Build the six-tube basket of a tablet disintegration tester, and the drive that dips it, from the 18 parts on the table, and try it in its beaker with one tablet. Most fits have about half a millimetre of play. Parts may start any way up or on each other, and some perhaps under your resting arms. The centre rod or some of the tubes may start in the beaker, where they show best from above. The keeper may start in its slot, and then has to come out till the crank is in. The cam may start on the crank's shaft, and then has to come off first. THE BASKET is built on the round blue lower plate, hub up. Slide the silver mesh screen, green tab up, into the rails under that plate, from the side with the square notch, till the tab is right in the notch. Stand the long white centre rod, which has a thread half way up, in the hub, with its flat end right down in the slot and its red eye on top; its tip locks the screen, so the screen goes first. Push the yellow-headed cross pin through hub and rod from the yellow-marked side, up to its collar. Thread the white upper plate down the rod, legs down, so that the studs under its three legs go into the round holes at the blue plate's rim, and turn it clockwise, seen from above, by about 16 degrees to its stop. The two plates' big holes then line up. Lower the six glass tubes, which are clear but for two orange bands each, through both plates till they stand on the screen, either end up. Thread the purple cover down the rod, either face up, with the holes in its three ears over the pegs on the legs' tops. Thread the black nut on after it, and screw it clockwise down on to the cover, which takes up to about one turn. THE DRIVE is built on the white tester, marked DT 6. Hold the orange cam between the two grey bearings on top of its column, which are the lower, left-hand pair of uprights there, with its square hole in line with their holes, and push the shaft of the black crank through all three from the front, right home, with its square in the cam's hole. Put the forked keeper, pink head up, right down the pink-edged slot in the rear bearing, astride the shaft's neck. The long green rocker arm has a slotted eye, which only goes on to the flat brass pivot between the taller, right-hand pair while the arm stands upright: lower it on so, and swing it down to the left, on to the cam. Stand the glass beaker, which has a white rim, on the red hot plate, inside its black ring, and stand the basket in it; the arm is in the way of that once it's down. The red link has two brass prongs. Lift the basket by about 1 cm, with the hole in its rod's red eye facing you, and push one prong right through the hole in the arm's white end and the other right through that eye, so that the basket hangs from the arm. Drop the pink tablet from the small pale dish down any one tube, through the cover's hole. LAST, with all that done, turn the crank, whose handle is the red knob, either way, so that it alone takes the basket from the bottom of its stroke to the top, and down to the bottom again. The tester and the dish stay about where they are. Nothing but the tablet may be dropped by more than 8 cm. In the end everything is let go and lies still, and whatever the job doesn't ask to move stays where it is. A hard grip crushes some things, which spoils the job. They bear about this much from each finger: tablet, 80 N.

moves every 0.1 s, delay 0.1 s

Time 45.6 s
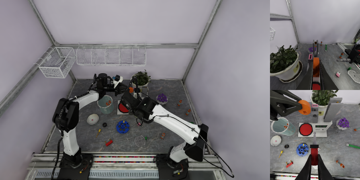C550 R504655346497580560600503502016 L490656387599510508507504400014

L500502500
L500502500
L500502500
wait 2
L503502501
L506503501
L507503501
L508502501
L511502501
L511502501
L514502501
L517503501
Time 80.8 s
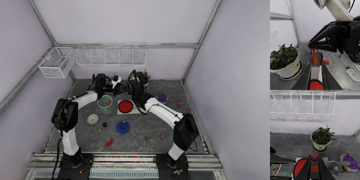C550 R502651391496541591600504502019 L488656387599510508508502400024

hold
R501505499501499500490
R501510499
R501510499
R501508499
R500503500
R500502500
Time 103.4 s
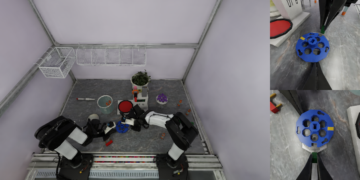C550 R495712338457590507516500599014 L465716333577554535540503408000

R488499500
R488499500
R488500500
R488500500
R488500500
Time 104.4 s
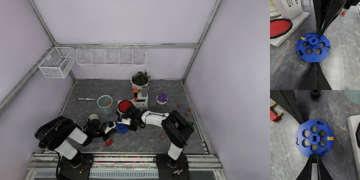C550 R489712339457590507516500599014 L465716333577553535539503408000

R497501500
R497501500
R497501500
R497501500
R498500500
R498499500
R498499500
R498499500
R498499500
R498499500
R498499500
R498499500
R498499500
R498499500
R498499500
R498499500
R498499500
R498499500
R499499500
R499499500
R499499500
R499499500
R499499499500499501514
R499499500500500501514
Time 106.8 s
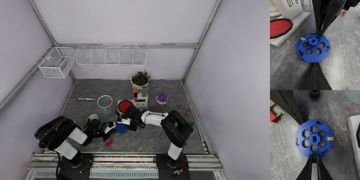C550 R488713339456590506516501599015 L465716333577554535540503408000

R499499499500500501513
R508504499499501497500
R513508498499502495500
R513508498498502494500
R513508497499502494500
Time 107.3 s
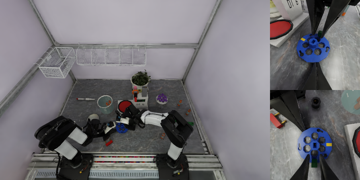C550 R485710339451587506514501599027 L465716333577553535540503408000

R511507498499502495500
R509506499500501496500
R506504499
R504502500
hold
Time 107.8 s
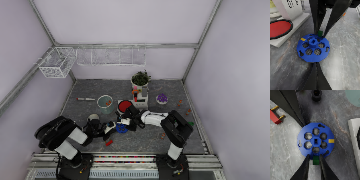C550 R488712338455589506515501599027 L465716333577553535540503408000

hold
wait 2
R503487501 L491492497
R507475501500501501500 L482483494499499500500
R510460501502507501500 L466478495492491500528
R510448501504514501500 L453486494482483503528
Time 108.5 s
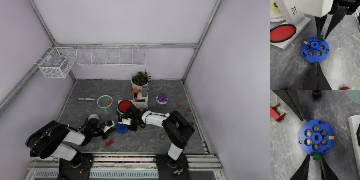C550 R491709338457590506516501599027 L462707336578547540543506410009

R512437502507526503500 L446503496469475504519
R516433502509537505500 L447512500461470503500
R519432501508544509500 L450515507457465501500
R522435502507548513500 L453513512459462499500
R525441505505549518500 L454512518462459499500
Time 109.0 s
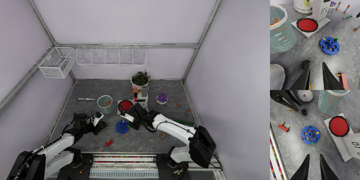C550 R496685336455584531547492588027 L445702341563560550570484430028

R524442506505549522500 L454511523465457498500
R523441507505547527500 L454510528468455498500
R522439507505546530500 L454508531471453498500
R521438508505543534500 L454507534473451499500
R520436509505541536500 L453506536475450499500
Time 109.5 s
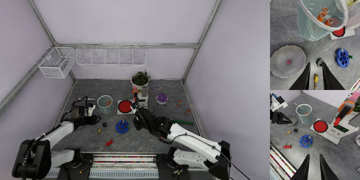C550 R504663334459567562587508549027 L429703355537579549592463490028

R518441508505536535500 L452507538477448500500
R516446508504532533500 L451507538479447500500
R513457507504525528500 L450508539481446501500
R511464506503521524500 L449508539482446501500
R507473505503514517500 L448508541483445502500
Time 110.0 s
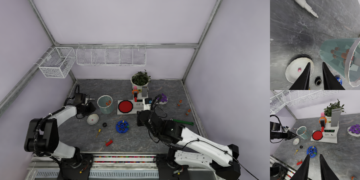C550 R509649335463551577591537519027 L415703374511589544579465551028

R503478504503509512500 L448508541484444503500
R501482504503506509500 L448509542485445504500
R499483503503504507500 L448510541486445505500
R499483502503503507500 L451510535487451506500
R498483502503503506500 L454511528487457506500
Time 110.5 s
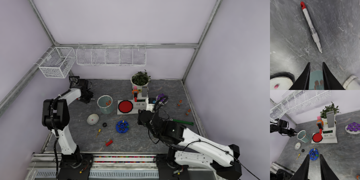C550 R510647335465549580590542514027 L402702400488593534534472590028

R498485502503502506500 L462511514488467506500
R498489502502502504500 L468511505489475506500
R499495501 L476512490489484506500
R499498500 L481512486490490505500
L484512483490493505500
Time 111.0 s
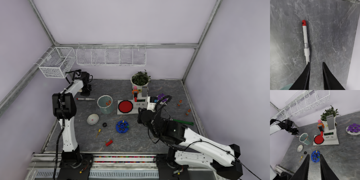C550 R510643336465545582588546513027 L395702409479594525509476597028

L485511487492495505500
R499502500 L486511489493496505500
L486512489493496505500
L488510491494497504500
L492506494496498503500
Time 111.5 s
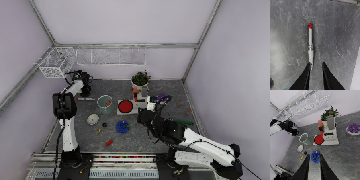C550 R510643336465545582588546512027 L393705406475595519506482598028

L496501498
hold
hold
hold
hold
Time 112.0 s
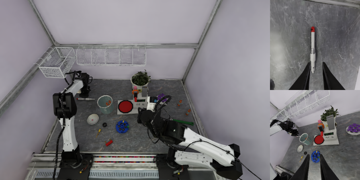C550 R510643336465545582588546512027 L391705406473595518505483598028

L500511500503500499500
L500522499505501500500
L499527498505501500500
L498519503507501500500
L497506512510501500500
L497508508507501500500
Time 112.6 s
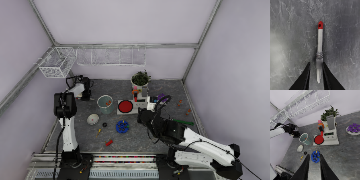C550 R510643336465545582588546512027 L391715405473594520505481598028

L498504504504501500500
L499500503503501500500
L500499503
hold
hold
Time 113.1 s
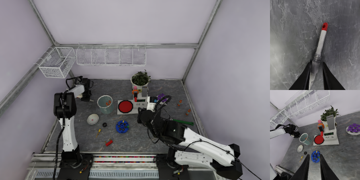C550 R510643336465545582588546512027 L391716405473594521505479598028

L500499500501501500472
L500499499501501500472
L500499499500501499483
L500499498500501499483
L500499498500501499483
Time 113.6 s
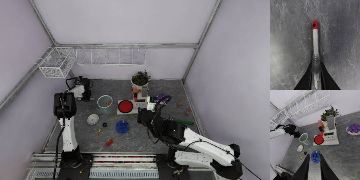C550 R510643336465545582588546512027 L391717406472593523506478597018

L500499498
hold
hold
hold
hold
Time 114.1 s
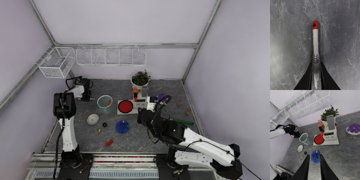C550 R510644336465545582588546512027 L391717406473593523506477597018

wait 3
R497504508 L501485500
R494508517 L501471500
R490511524 L513451496503507499490
R488514527 L524431496507514498490
R487510523 L541420492513525496490
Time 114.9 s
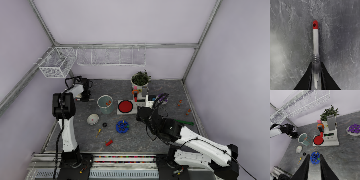C550 R508646340466547582589544511027 L391712402475595520508481598018

R489507519502498503500 L554423486514534495490
R492501512502499503500 L569438479515543494490
R495499507502499503500 L575448480517548494490
R497498504 L577456481520550495490
R499499504 L577455485525552496490
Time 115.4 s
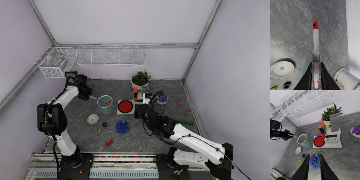C550 R505649345464546581588545513027 L413685389500591542549464579018

R501500504 L578456488529552496490
R502500504 L578457488531552496490
R502501503 L578458489534551496490
L578458488536551496490
L578459487538550496490
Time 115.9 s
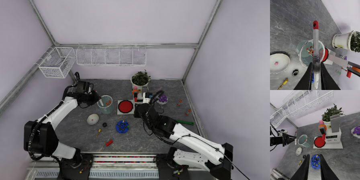C550 R505649346464546581588546513027 L436677378532579553578447533018

L578457486540549496490
L577458485543548495490
L577457483544547493490
L576458481546546492490
L576457480548545490490
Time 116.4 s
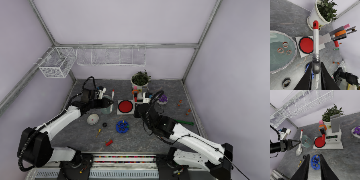C550 R505649346464545582588546513027 L464672366568557546573444460018

L575458478550543489490
L574461477550542487490
L568468479547538487490
L560472480543534487490
L547474484537526487490
